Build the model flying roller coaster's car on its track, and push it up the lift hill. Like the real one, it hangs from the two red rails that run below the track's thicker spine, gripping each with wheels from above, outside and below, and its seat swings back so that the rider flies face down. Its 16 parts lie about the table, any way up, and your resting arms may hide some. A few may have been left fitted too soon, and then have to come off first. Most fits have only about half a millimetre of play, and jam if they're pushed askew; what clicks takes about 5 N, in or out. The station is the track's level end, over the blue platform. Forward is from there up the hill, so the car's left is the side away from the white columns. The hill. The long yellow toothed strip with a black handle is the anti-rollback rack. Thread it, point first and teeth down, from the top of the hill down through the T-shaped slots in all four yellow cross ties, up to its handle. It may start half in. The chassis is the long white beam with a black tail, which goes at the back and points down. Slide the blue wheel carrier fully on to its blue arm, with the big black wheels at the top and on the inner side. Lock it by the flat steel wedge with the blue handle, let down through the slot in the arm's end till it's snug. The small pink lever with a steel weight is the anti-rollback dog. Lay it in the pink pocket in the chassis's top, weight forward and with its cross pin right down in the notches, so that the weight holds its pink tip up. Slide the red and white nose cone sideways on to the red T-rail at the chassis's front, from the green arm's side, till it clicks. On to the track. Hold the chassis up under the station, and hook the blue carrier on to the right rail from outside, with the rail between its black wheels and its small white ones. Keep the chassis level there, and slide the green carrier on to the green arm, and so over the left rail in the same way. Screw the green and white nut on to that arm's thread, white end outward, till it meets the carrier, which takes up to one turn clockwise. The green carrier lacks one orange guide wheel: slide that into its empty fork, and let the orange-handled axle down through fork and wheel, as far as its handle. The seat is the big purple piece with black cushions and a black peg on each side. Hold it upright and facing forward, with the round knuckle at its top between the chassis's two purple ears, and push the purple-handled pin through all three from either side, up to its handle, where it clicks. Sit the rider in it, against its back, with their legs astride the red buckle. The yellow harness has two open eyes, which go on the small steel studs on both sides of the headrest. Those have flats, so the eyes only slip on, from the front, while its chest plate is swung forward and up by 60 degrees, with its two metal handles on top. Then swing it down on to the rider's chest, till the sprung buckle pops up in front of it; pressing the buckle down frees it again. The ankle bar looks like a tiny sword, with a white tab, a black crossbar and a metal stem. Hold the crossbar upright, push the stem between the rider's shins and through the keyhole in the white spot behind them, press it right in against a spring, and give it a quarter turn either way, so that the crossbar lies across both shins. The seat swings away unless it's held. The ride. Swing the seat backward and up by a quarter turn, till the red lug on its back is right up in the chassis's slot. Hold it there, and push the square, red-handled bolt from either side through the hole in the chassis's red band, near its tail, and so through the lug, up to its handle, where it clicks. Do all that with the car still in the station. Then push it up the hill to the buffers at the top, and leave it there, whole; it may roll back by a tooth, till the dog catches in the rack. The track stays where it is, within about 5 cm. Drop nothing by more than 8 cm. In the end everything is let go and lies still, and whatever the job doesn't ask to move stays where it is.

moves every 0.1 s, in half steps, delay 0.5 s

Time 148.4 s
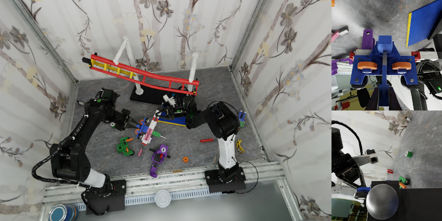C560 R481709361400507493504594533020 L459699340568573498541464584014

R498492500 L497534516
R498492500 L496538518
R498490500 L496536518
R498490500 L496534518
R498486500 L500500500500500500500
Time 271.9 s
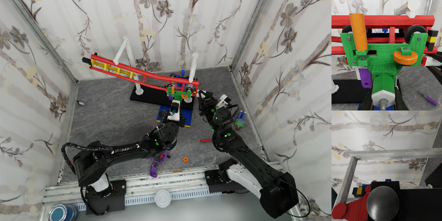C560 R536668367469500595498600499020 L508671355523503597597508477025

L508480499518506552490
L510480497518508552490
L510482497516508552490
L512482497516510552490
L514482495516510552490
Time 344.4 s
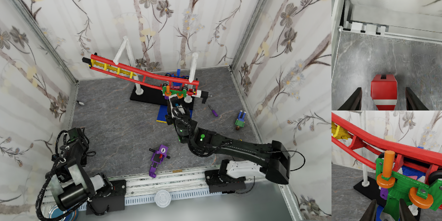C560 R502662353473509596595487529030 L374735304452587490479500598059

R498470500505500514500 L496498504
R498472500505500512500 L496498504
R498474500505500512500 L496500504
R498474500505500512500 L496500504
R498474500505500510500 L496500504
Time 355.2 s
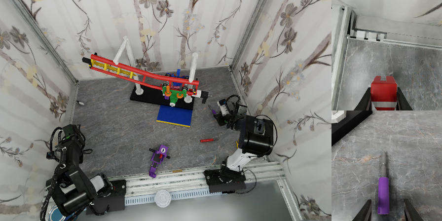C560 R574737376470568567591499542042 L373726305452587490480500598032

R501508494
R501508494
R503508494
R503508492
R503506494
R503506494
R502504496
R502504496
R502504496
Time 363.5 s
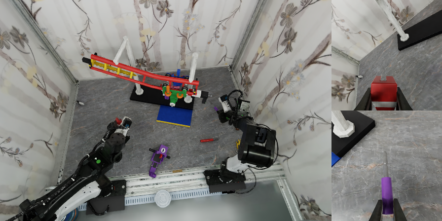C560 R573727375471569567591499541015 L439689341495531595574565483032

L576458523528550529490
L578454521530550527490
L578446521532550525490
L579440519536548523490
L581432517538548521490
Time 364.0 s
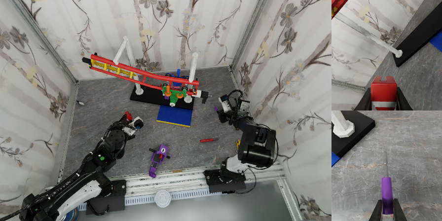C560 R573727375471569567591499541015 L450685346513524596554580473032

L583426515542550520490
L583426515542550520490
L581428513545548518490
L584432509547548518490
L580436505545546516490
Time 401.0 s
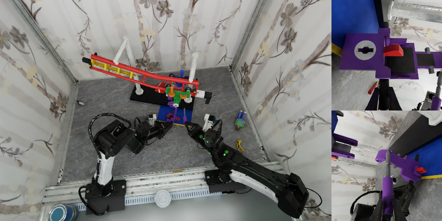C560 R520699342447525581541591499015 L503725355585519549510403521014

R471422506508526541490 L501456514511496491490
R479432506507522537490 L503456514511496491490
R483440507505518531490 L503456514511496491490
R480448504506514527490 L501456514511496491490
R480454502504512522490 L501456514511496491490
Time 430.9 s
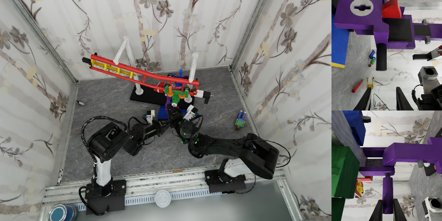C560 R498682358457500590502600501015 L501709351588500548502400497033

L461502531494482497500
L461502531494480497500
L461504533492480497500
L463506533492480497500
L463506533492480497500
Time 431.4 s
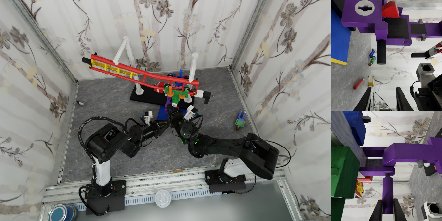C560 R498682358457500590502600501015 L499709350588500548502400496033

L463506533492480499500
L463508533492480499500
L463508533492480499500
L463508533492480499500
L463508533492480499500
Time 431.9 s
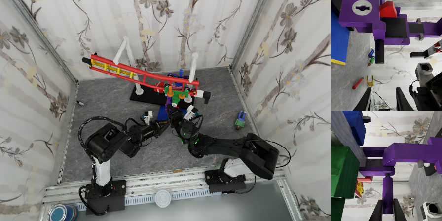C560 R498682358457500590502600501015 L499708349588499547501400495033

L463508533492480499500
L467508527492482499500
L478504518492486497500
L489502511494492497500
L493502509494494497500
L495502508496496498500
L495502508496496500500
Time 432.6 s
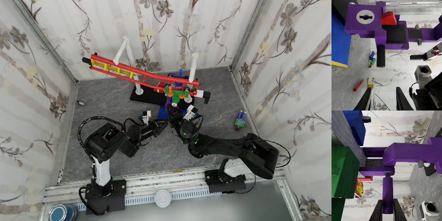C560 R498682358457500590502600501015 L496709352586500551502400496033

L495502508496496500500
L495502508496496500500
L495502508496496500500
L495502508496496500500
L495502508496496500500
L497504506
L498504504
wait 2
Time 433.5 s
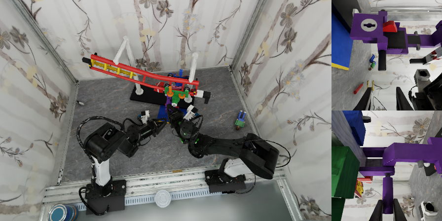C560 R498682358457500590502600501015 L495709353585500553501400497033

hold
hold
R502500502
R504500504
R503500506500502500500
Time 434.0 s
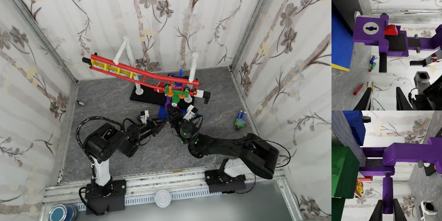C560 R498682358458500591502600501015 L494709353584501554501400499033

R505500508
R505500508
R507500511500504500500
R507500511
R507500511
R507500511
R507500511
R507500511
R509500509
R509500509
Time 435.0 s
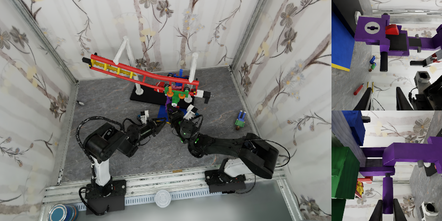C560 R498682358457500591502600501015 L494709353584501554501400499033

R509500509
R509500511
R509500511
R509500511
R509500511
R509500511
R509500511
R500500500500500500500
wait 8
R502500504502502500500
R503502506
R505502508504504498500
R505500510
R505502510
R503500508504502498500
R505502510
R505502512
R507500513
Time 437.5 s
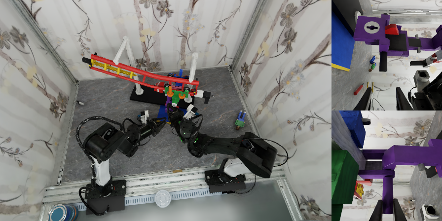C560 R498682360459499591501600502015 L494709353584501554501400499033

R509500513
R509500513
R511500513
R511500515
R511500515
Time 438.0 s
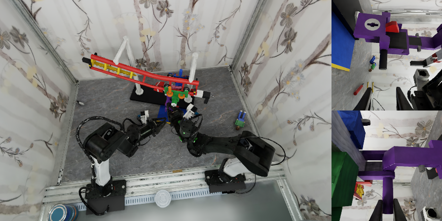C560 R498682360459497591501600503015 L494709353584501554501400499033

R513500515502506498500
R513502515502506498500
R513500515502506496500
R515500515502506496500
R515500515500506496500
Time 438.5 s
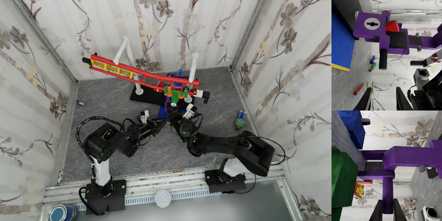C560 R497682360458497591501600504015 L494709353584501554501400499033

R500500500500500500500
hold
hold
hold
hold
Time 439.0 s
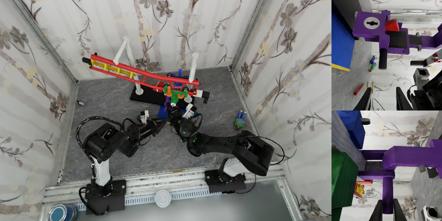C560 R497682360457497590501600504015 L494709353584500554501400499033

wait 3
R502500500498500500500
R502500496
R501500492496498500500
R501500488496496502500
R501500486494494501500
R500500482494494501500
R498500480494492501500
R496500476494492501500
R494500475496492502500
R492500473498492502500
R492502473498492502500
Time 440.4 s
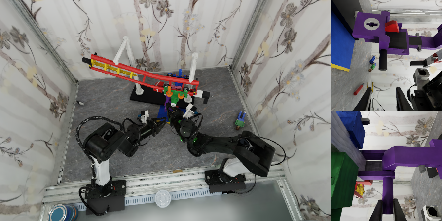C560 R497682360457498590501600503015 L494709353584500554501400499033

R490502471498492502500
R491502469498492502500
R489502467500490500500
R487502467500488500500
R485502469500486500500
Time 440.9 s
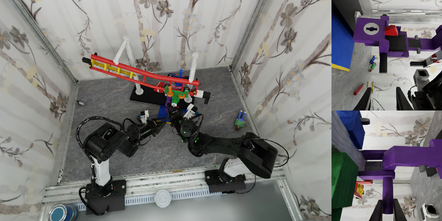C560 R498682360457500590501600501015 L494709353584500554501400499033

R485502469500486500500
R483502468500486500500
R500500500500500500500
hold
hold
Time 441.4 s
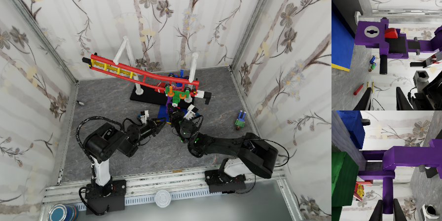C560 R499682359460500592500600500015 L494709353584500554501400499033

R494500495
R494500495
R494500495
R494500495
R494500495
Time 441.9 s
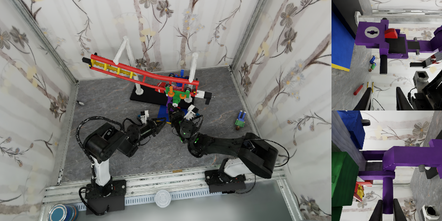C560 R499682359461500592500600500015 L494709353584500554501400499033

R494500495
R494500495
R494500495
R494500495
R494500495
R494500495
R494500495
R496500498
hold
hold
R496500496
R495500493
R495500492
R493500489
R491500487
R489500485
R500500500500500500500
R500500500
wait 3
R500500502500498500490
R502500504
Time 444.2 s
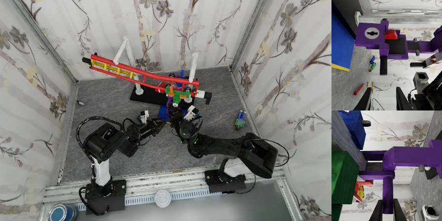C560 R499682359462500592500600500015 L494709353584500554501400499033

R503500506
R503500506
R505500507
R506500505
R506500505500502500514
R508500505500502500513
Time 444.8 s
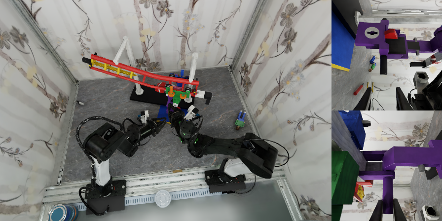C560 R499682359461500592500600500015 L494709353584500554501400499033

R508500505500502500510
R506500505
R506500503
R504500502
R514500481
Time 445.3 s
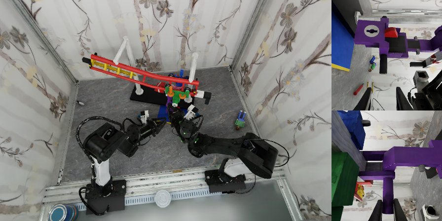C560 R499682359460500592500600500026 L494709353584500554501400499033

R522502460
R539508447498502496500
R549514444495504492500
R569530468490506479510
R583548487485506467510
R577560497481506460506
R578574501478504454509
R573584496474498448509
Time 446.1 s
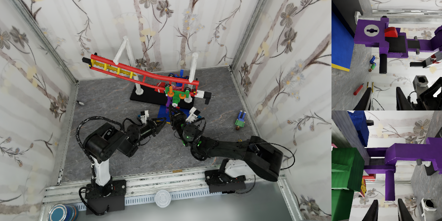C560 R501681354459499591499600501026 L494709353584500554501400499033

R567584494476496452505
R569584492476496452508
R569588490474494450508
R567584490474494454505
R569580488474494454509
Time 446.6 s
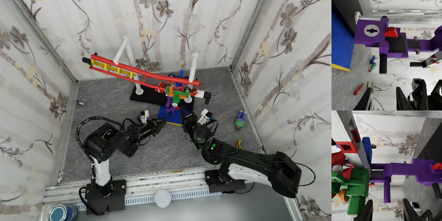C560 R517683352464510593512599495044 L494709353584500554501400499033

R569580486472492451509
R564574486476492456505
R566568486476490458508
R566562486476490458508
R561556487479490462500
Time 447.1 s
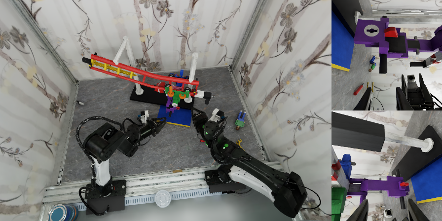C560 R532691353470527592534593484055 L494709353584500554501400499033

R560550485479490462509
R563544487481488462508
R557538489483490464505
R559536491483488464505
R561536493481488462500
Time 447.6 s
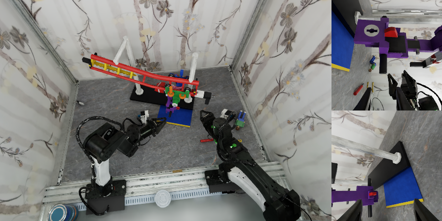C560 R548701353480545587554579471067 L494709353584500554501400499033

R559532495483490466500
R561530495485490465500
R563530495485488463500
R560526499487490465500
R564528500485490465500
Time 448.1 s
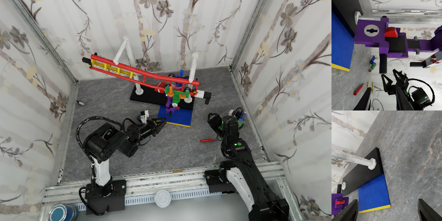C560 R561709352491558581569562463079 L494709353584500554501400499033

R568526502485490463500
R566518506491492465500
R569514510491490463500
R569512510493492463500
R569510512495494463500
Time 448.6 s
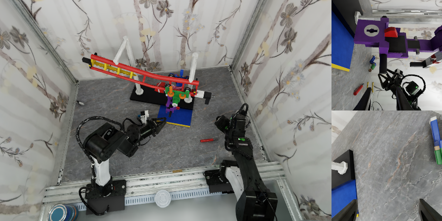C560 R575718351503569572580541457079 L494709353584500554501400499033

R549500512498494472500
R545500510498496474500
R543500508498498476500
R546502506498500478500
R542502506498500480500
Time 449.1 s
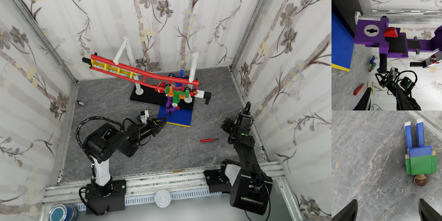C560 R588725351515576563587521455079 L494709353584500554501400499033

R536500505500500482500
R532500503499500484500
R530500503499502484500
R528502500497502486500
R526506498497502486500
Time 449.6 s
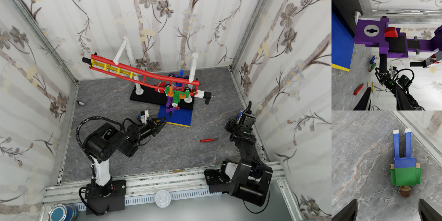C560 R594728352522576561590509457079 L494709353584500554501400499033

R524504498497502490500
R518500498499504492500
R512500497501504494500
R510496497501504494500
R508498497
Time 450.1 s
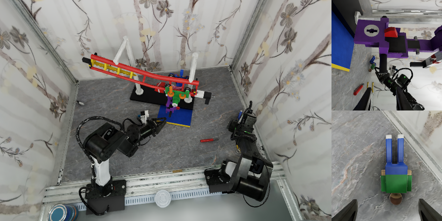C560 R597728352526575561591503458079 L494709353584500554501400499033

R508498497
R506498497
R506498497
R506500497
R506498497
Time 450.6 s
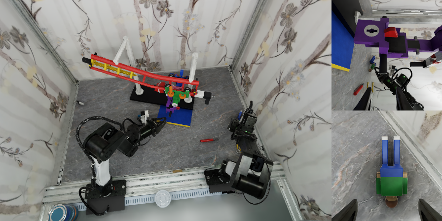C560 R599729352528575560590500457079 L494709353584500554501400499033

R506498497
R506500497
R506500497
R506498497
R506500497
R506500497
R506500497
R506500497
R506500497
R504500496
R502500496
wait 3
R505514510502500498500
R510526521504498498500
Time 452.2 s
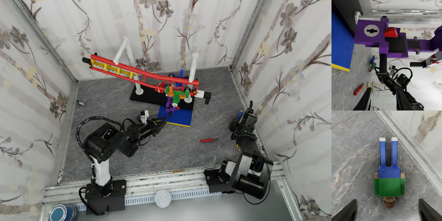C560 R600728352530575560590499457079 L494709353584500554501400499033

R514534525
R512532525504498498500
R512518527508498499500
R510512525508498499500
R506508519506500499500
R505508514
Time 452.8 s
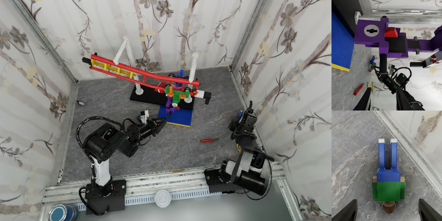C560 R601732354530575559590498457079 L494709353584500554501400499033

R505510512
R505514512
R503516512
R503510512
R501504510
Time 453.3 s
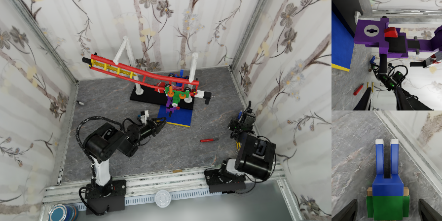C560 R603735358531573561590498457079 L494709353584500554501400499033

R501500508
R501498506
R500500504
R500502504
R500502504
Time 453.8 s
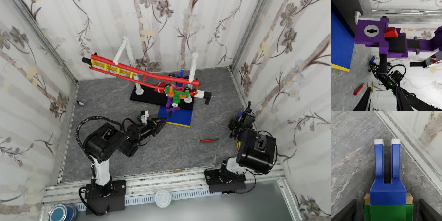C560 R604737359531573561590498457079 L494709353584500554501400499033

R500502504
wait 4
R500498504
R500496504
R500496504
R502496504
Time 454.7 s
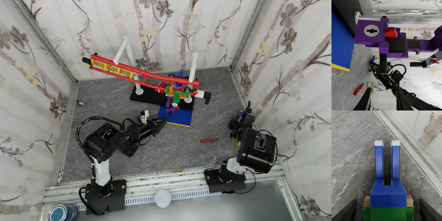C560 R604738359531573561590498457079 L494709353584500554501400499033

R502496504
R500496502
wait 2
R500498502502500502460
R500498502502500502460
R500498502502500502476
R500498502502500500487
R500498502502500500487
R500498500500500500487
R502480500
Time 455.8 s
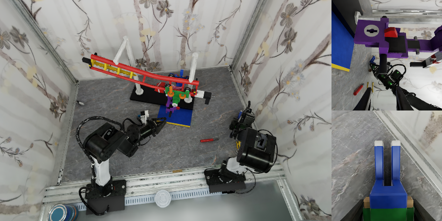C560 R604738360531573561590498457051 L494709353584500554501400499033

R502462502
R500446500
R502436502
R500456496
R497482492
R495500488
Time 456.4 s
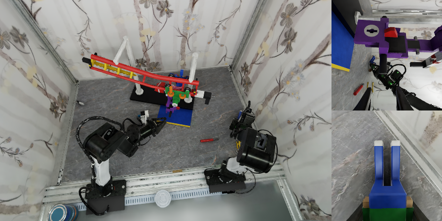C560 R604737360531573561590498457051 L494709353584500554501400499033

R497500492
R500496496
R500492498
R500492500
R500492500
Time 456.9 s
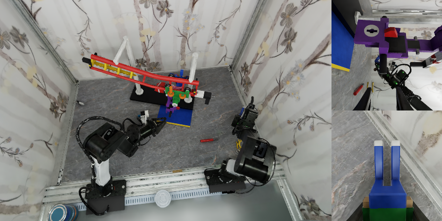C560 R604729361531572562590498457051 L494709353584500554501400499033

R500492500
R502490500
R500492500
R502492500
R502490500
R502490500
R502490500
R502490500
R502490502
R502492502
R500494502
R500496502
R500496502
R500496502
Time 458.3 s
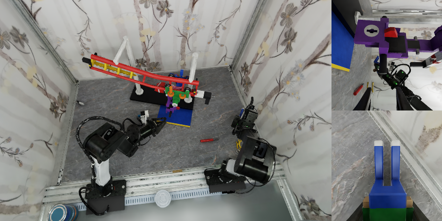C560 R604730360531573561590498456051 L494709353584500554501400499033

R500496502
R500496502
R500496502
R500496502
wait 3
R475486490501494510490 L485484489494504501512
R450474478502490522490 L470466479488508503512
R430466470502488528490 L456454470484510505506
R417472465499486536490 L453454462479514506512
R409484458492486541490 L458476454471518510512
R406492456490484543490 L460496452465520513507
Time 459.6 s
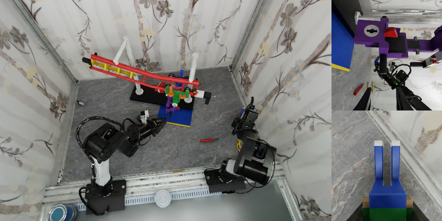C560 R604729359531573561590498457051 L494709353584501554501400499036

R404492455488486543490 L460504450461522515505
R402488455488486545490 L460504450459522514505
R405488460488486543490 L462502450459522512500
R405486458488488545490 L464488451461522513500
R403486457488488545490 L462478450463522511500
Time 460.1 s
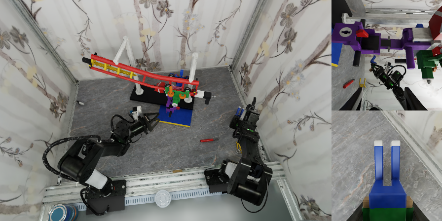C560 R593720355516573566592513463051 L485693350586500552500400500056

R409486460488490543490 L464476453465522509500
R409482462488490545490 L479496462473518508500
R407480464486492545490 L495516469477516506500
R413482466486492543490 L504524476482512504500
R410480468488494543490 L503514484488508503500
